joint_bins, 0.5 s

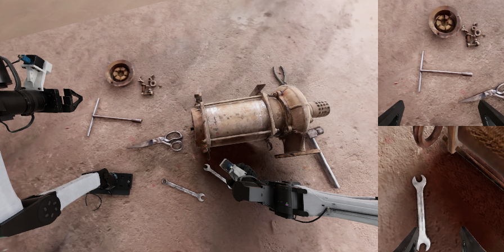R joints 86 57 34 -41 17 29, 66 -156 90, 32 39 -87, 79 -61 2, 55. L joints 13 76 98 -83 6 11, 277 427 313, 48 0 -88, 0 -100 0, 95. Camera 82 3 774, 25 3 -97, 5 -100 -2

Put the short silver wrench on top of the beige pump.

146 143 114 158 134 132 145 128 128 128 128 128 128 255
